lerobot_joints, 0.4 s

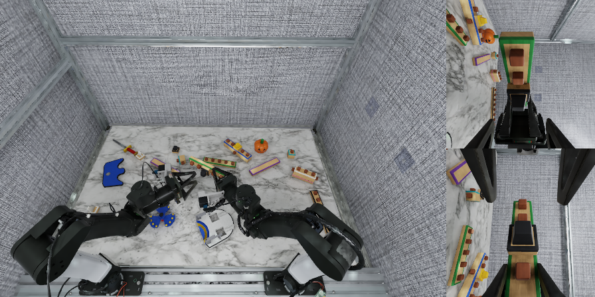R joints 43 85 26 58 8 -91, 321 -37 187, 82 57 -3, 2 3 100, 31. L joints -31 83 22 61 23 -90, 296 42 189, 58 -82 -1, 1 -1 100, 55. Camera -128 -60 869, 64 -1 -77, 0 -100 1
{"right_j1.pos": 43.1, "right_j2.pos": 85.2, "right_j3.pos": 26.1, "right_j4.pos": 57.8, "right_j5.pos": 8.1, "right_j6.pos": -90.5, "right_grip.pos": 33, "left_j1.pos": -31.5, "left_j2.pos": 83.2, "left_j3.pos": 22.2, "left_j4.pos": 60.9, "left_j5.pos": 23.0, "left_j6.pos": -90.1, "left_grip.pos": 59}

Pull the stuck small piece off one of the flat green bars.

{"right_j1.pos": 43.2, "right_j2.pos": 84.6, "right_j3.pos": 26.0, "right_j4.pos": 58.3, "right_j5.pos": 8.3, "right_j6.pos": -90.4, "right_grip.pos": 0, "left_j1.pos": -31.5, "left_j2.pos": 83.2, "left_j3.pos": 22.3, "left_j4.pos": 60.9, "left_j5.pos": 23.0, "left_j6.pos": -90.1, "left_grip.pos": 58}
